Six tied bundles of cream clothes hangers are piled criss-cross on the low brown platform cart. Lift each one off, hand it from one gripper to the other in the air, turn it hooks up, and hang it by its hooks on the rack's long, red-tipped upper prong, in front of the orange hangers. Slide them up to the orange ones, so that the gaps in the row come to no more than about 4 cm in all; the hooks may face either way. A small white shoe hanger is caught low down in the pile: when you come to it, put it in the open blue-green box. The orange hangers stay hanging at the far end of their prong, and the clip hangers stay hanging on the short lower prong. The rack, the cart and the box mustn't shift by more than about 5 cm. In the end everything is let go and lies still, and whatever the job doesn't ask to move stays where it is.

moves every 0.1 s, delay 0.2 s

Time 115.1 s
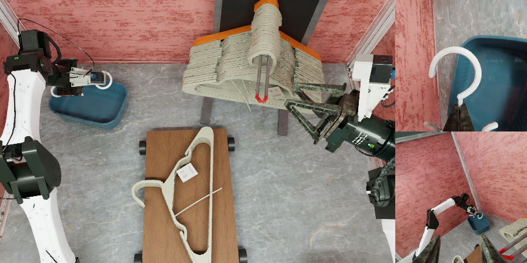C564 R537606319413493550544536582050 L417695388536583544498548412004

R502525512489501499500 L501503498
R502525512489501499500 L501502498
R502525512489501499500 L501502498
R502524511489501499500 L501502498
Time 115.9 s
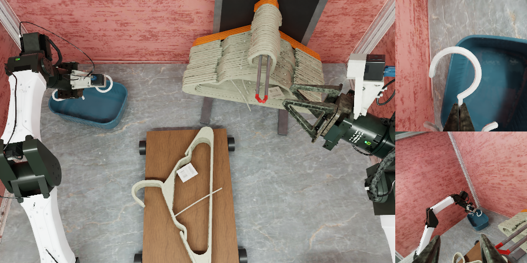C564 R538610322414497550545540580050 L417697388536583542499546411004

R500509503496500500500 L501502498
R500509503496500500500 L501502498
R500509503496500500500 L501502498
R500509502496500500500 L501502498
R500509503496500500500 L501502498
R500509502496500500500
R500509502496500500500
R500509503496500500500
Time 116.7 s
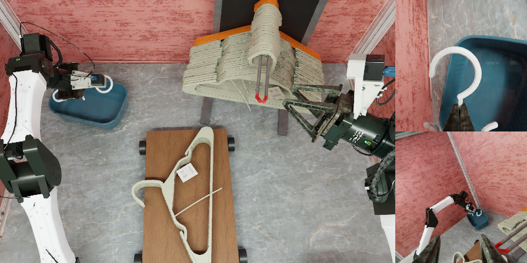C564 R538610322414497551545540580050 L417698387536583541500545410004

R500509502496500500500
R500509502496500500500 L500503500500501502496
R500509503496500500500 L500506500499501504496
R500509502496500500500 L500514500498501509496
R500509502496500500500 L499521501498501514496
R500509502496500500500 L497531501497502518496
R500509503496500500500 L499533504499503521496
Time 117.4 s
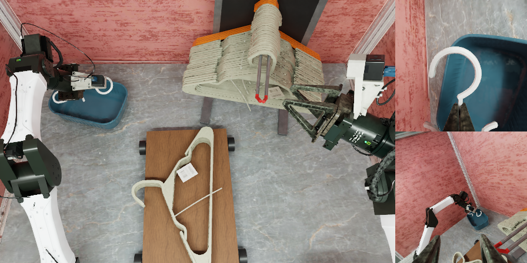C564 R538610322414497551545540580050 L417701386534586539499541409004

R500509503495500500500 L498533507501503519496
R500508502496500500500 L495535508502502516496
R500507502497500500500 L493528510504501512496
R500505502 L492523512506501509496
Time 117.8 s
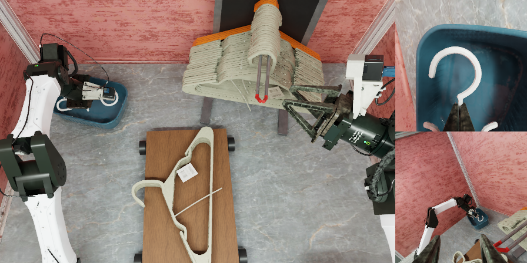C564 R538611322414498551545541579050 L418714384523592532492534406004

R500505502 L494518512506501507496
R500505501 L496515512506502506496
R500505501 L497511511505502505496
R500505502 L497511510504501505496
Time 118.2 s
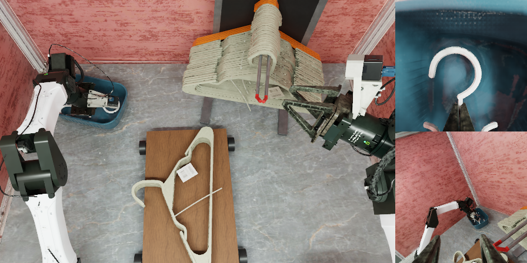C564 R538611322414498551545541579050 L417721384520592533491535407004

R500505502 L498509508503501504516
R500505501 L498508507503501504516
R500505501 L498506506502502504513
R500505502 L498505505502502504500
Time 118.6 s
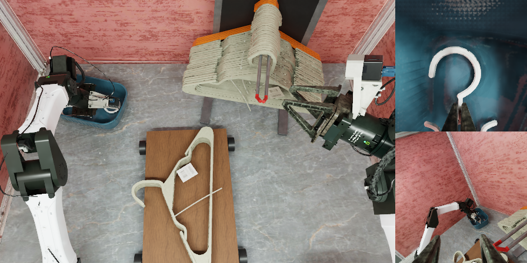C564 R538611322414498551545541579050 L417723385519592535491537408018

R500505501 L498504505502501504500
R500505501 L498504505502501504500
R500505501 L498504504501501504500
R500505501 L498503504501501504500
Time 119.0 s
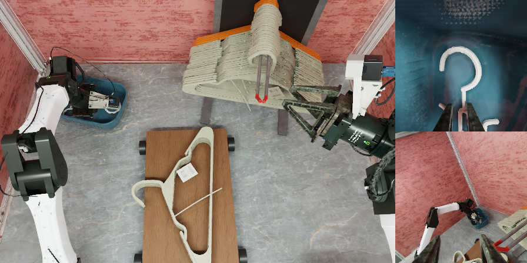C564 R538611322414498551545541579050 L417723386519592536490538408019

R500505501 L498500503501501504500
R500505501 L497497501501501504500
R500503501 L496489499501501504500
L495482496501501504500
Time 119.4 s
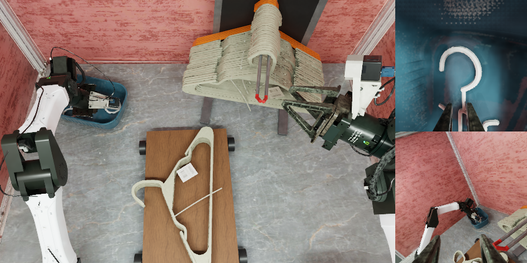C564 R538612322414498551545542578050 L417723386519592536490538408019

L495467495501502504500
L496452496502502504500
L496431498504502504500
L495415501506501504500
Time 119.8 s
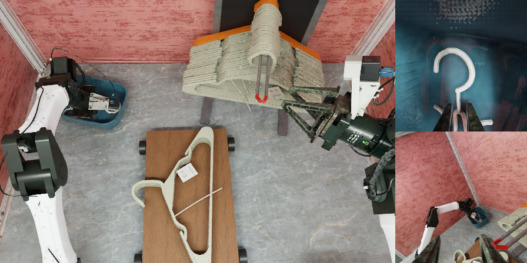C564 R538612322414498551545543578050 L417721383520593531490534406019

L495429500506501504519
L501436488502501503519
L507445475498500502510
L514450467495500501500
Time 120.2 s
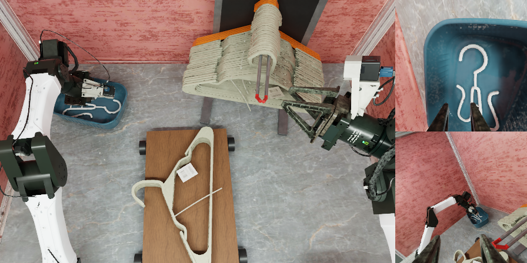C564 R538612322414499551545543578050 L417704385519591536489538408037

L520450464496500500500
L521453466497499500500
L526462464496499499500
L528474461494499498500
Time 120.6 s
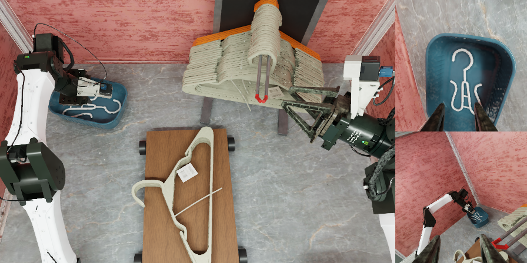C564 R538612322414499551545543578050 L420694376520593530491532406037

L529481458493499498500
L522483470496499498500
L522483471497499498500
L523485470497498497500
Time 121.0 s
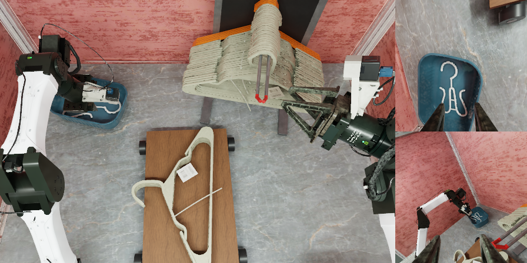C564 R538612322414499551545543578050 L428691365523595521492523403037

L527488463496498497500
L523486473499499497500
L523486475500499497500
L523490474500498496500
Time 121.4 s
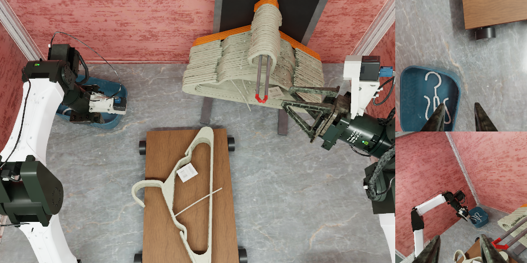C564 R538612322414499551545543578050 L435691354525596513494515401037

L526494467498498496500
L522491476501499496500
L522491478502499496500
L522494477502498496500
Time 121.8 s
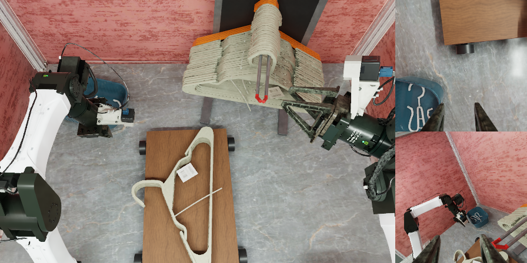C564 R538612322414499551545543578050 L442693344528596507497508400037

L525498470500498495500
L522495478501499496500
L522495480502499496500
L522498478502498496500
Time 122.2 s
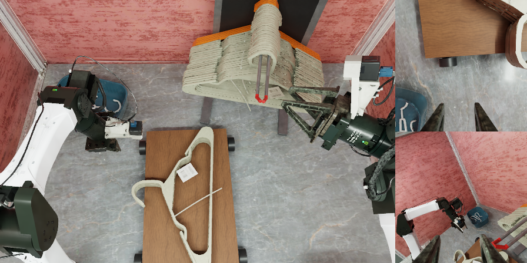C564 R538612322414499551545543578050 L448695334532595503499504400037

L526502470500498495500
L521497478502499496500
L519496483503498496500
L517497486503498496500
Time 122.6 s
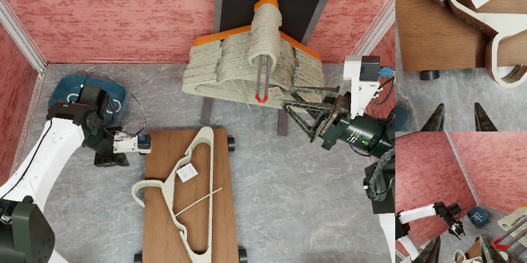C564 R538612322414499551545543578050 L454698324535594499500499400037

L517500483502499496500
L517499485503500497500
L514497490504500497500
L512496494504499497500
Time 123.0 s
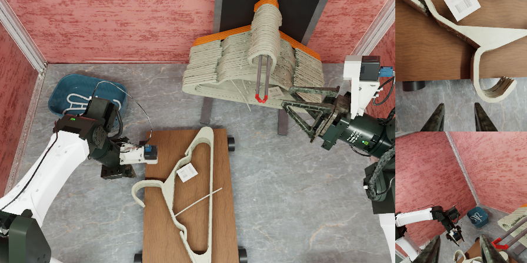C564 R538612322414499551545543578050 L458700318537593498502497400037

L510495496504499497500
L509496497504500498500
L508496496504501498500
L508496496504501498500
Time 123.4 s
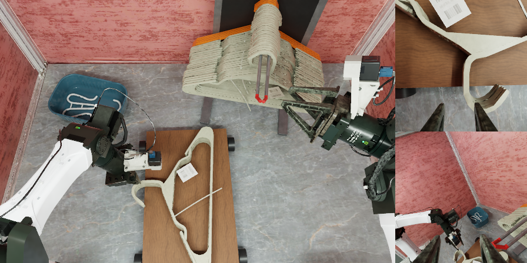C564 R538612322414499551545543578050 L460702315538592498504496400037

L508496496504501498500
L507495497504501498500
L506493500505501498500
L505492501505501498500
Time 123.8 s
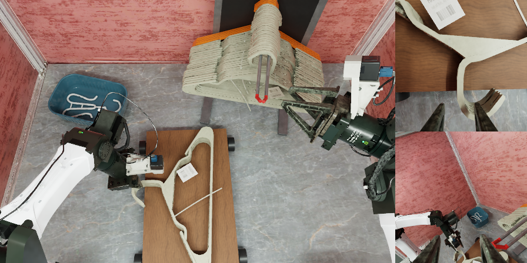C564 R538612322414499551545543578050 L462704313539592497504495400037

L504491502505501499500
L504491502504501499500
L504492502504501499500
L504492502504501499500
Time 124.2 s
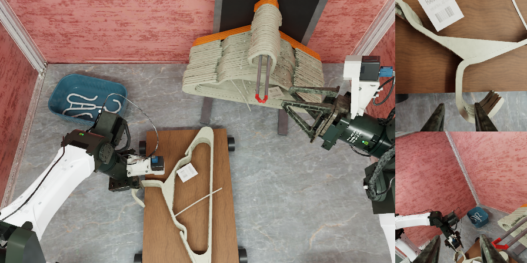C564 R538612322414499551545543578050 L462704313539592497505495400037

L504492502505502499500
L503492502505502499500
L503492502505502499500
L503492501504502499500
L503492501504502499500
L503492501504502499500
L503492501504502499500
L503492501504502499500
L503492501504502499500
L502494501503501499500
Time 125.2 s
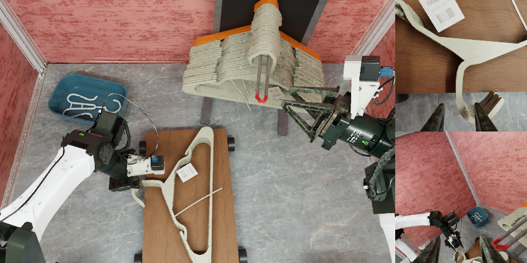C564 R538612322414499551545543578050 L462703313540592498505496400037

L501497502
L501499502
L501499502
L501499502
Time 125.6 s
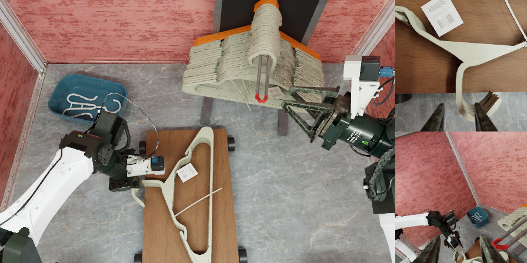C564 R538612322414499551545543578050 L463702313541591500504498400037

hold
L501499502
L501499502
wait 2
L503504502
L506509503
L509515503501501500500
L510521502
L509524501
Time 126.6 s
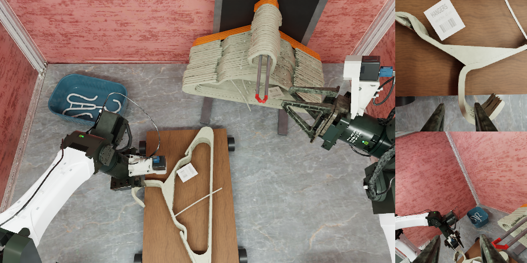C564 R538612322414499551545543578050 L465702314542591502502501400037

L508525502
L506525503498498501500
L505524503498498501500
L504523503498498501500
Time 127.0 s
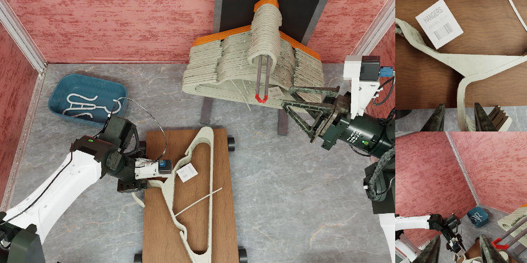C564 R538612322414499551545543578050 L468707314542591501501501400037

L504521502498498502500
L502517501498498502463
L500513501498498502463
L498511500498498502484
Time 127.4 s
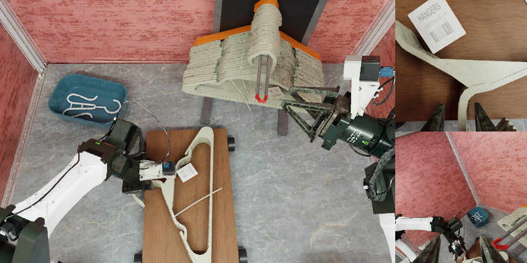C564 R538612322414499551545543578050 L470711314543590502501501400017

L497511501498498502500
L497511501498498502500
L497511501498498502500
L497511501498498502497
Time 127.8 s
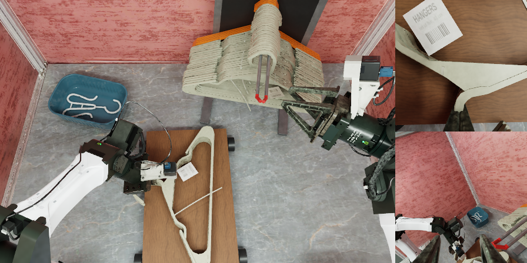C564 R538612322414499551545543578050 L470711314543590501501501400004

L497511501498498502497
L497511501498498502497
L497511501498499502497
L497507501
L497503501498499501497
L497495501498499500497
L498487501498499498497
L499475500499499496497
L499463500499500494497
L502453500498498491497
L505445499497497487497
L509441495494494484497
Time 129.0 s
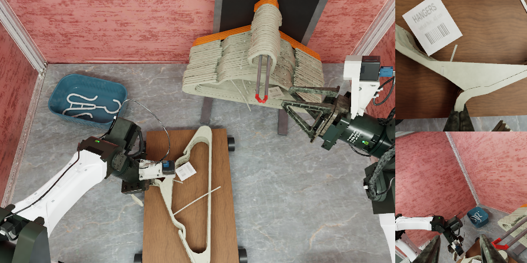C564 R538612322414499551545543578050 L468707314542591499503498400004

L511440490491492481497
L512440487487490480497
L513439485484488479497
L515438484483487479497
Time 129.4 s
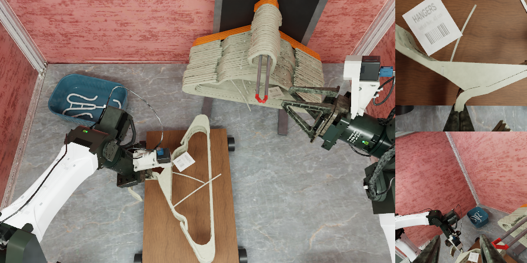C564 R538612322414499551545543578050 L469696314550586497510491401004

L516437483482486478497
L517436481481486478497
L517435481480485478496
L517433481480485478497
